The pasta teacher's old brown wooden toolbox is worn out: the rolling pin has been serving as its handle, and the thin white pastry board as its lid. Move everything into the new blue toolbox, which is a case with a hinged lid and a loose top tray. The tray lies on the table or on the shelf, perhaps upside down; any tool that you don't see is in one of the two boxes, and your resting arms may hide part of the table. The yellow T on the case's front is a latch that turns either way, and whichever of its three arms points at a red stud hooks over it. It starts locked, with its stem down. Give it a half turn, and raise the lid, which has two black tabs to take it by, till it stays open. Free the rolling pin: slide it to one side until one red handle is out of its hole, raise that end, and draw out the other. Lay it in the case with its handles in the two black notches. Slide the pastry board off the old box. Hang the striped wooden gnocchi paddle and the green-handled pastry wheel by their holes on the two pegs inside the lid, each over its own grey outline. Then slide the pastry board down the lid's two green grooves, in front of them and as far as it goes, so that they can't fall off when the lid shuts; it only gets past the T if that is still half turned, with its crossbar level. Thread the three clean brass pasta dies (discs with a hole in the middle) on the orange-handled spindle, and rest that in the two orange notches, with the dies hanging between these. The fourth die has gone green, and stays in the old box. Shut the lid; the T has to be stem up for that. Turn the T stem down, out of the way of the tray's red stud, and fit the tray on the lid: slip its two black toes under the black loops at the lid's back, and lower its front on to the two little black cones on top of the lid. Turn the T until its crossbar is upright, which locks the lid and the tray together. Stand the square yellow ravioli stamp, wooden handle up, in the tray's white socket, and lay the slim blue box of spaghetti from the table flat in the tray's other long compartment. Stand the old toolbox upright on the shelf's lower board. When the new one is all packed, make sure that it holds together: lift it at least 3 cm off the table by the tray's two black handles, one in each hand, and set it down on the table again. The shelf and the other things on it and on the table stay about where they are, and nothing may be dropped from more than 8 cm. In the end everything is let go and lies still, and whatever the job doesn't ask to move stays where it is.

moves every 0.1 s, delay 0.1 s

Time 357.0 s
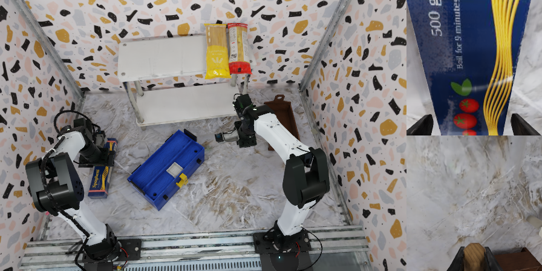C557 R536706376489596525488473596020 L396728359499600506600500504085

R450459486510511533490
R449459487510511533490
R449459487510511534490
R449458488510511534490
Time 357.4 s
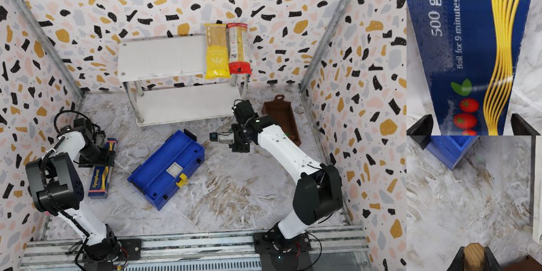C557 R527700370472590532503467594020 L396728359499600506600500504085

R448456490510511535490
R447454491510511536490
R447454492510511536490
R447453492510511537490
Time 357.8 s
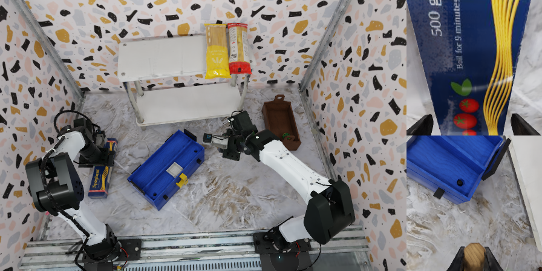C557 R515695364455580540521466592020 L396728359499600506600500504085

R449454493510511536490
R452455494510510535490
R458456496509510531490
R462457498509509529490
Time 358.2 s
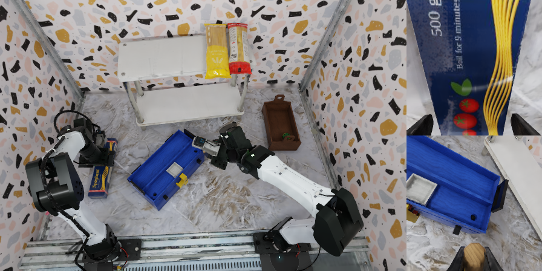C557 R501691357440565547537471588020 L396728359499600506600500504085

R466458499509509527490
R468459498509509526490
R470459498509509525490
R470459499509508526490
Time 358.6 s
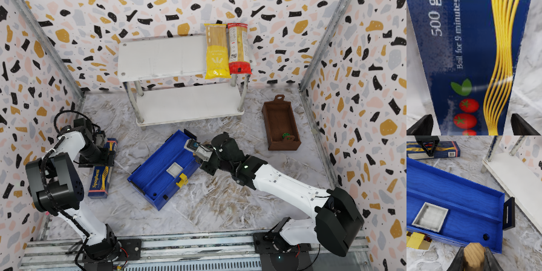C557 R493690354435556551545475585020 L396728359499600506600500504085

R471461500508509526490
R471464500508509526490
R469468499507509526490
R469470499507509526490
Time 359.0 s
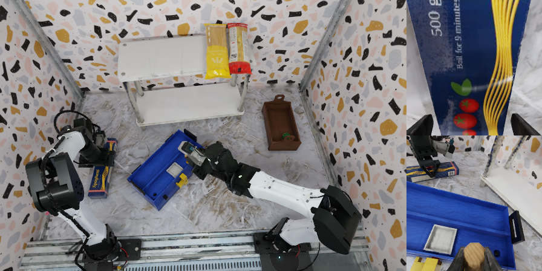C557 R484688351431544558555480581020 L396728359499600506600500504085

R467473497506509526490
R466473496506508526490
R472480496505506522490
R481484498504504519490
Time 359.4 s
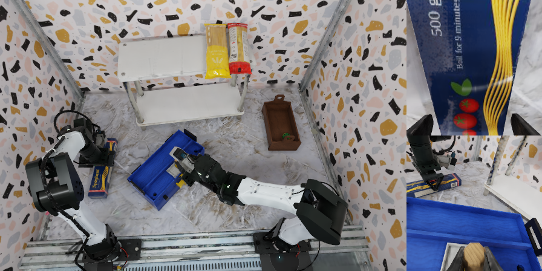C557 R476691348430536562561484578020 L396728359499600506600500504085

R488484500504503516490
R491483501504501514490
R491484499503500512490
R493487498502500510490
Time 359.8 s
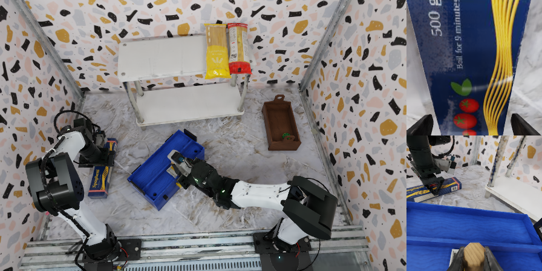C557 R474693348430532564563487576020 L396728359499600506600500504085

R493488498502500509490
R493486498502499509490
R493487498502499509490
R493488497502499509490
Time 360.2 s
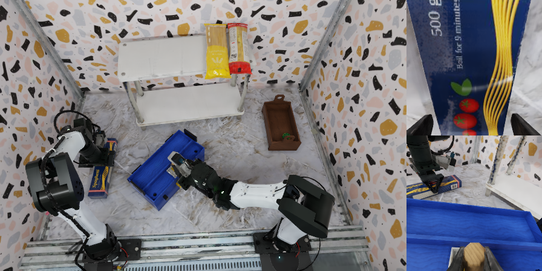C557 R474696348430532564564487576021 L396728359499600506600500504085

R494489497502499508490
R494489497501499508490
R494489497501499507490
R494489497501499507490
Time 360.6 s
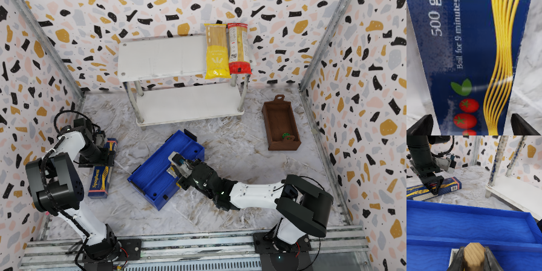C557 R474696348430530564564487576021 L396728359499600506600500504085

R494489497500499506490
R495489496500499506490
R495489497500499506490
R496490498501499505490
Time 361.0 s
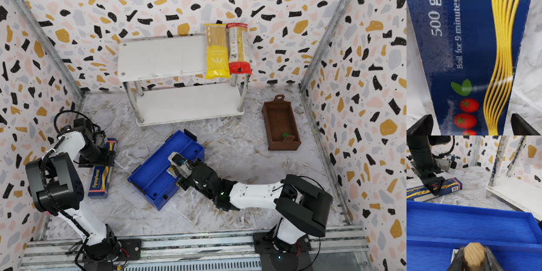C557 R473696348429530564564489576021 L396728359499600506600500504085

R497490499501500505490
R498492500501500503490
R499494500
R500496500
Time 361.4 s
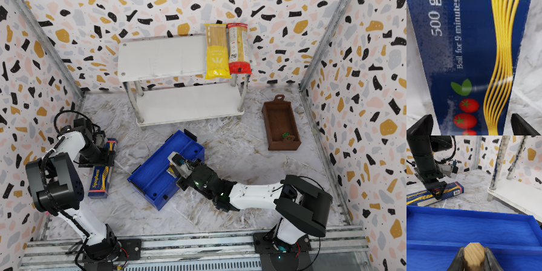C557 R473694347428527564564490576021 L396728359499600506600500504085

R500497500
R500497500
R500497500
R500497501
R500497501
R500497500
R500497500
R500497500
R500497501
R500497501
R500497501
R500497501
R500497501
R500498501
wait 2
